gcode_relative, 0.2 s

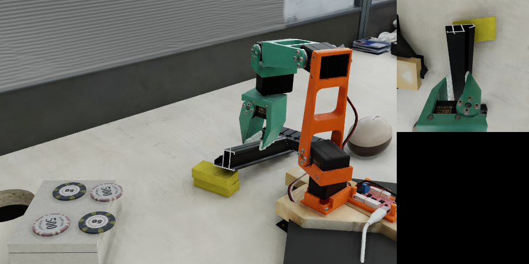R 92 -128 57, 2 -7 -100, 90 -44 5, 18. Camera 20 499 352, 22 -88 -42, -97 -24 -1

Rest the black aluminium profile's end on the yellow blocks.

G91 G1 X-0.5 Y-0.5 Z-3.2 A-0.8 B-0.5 C-0.1 S11.1
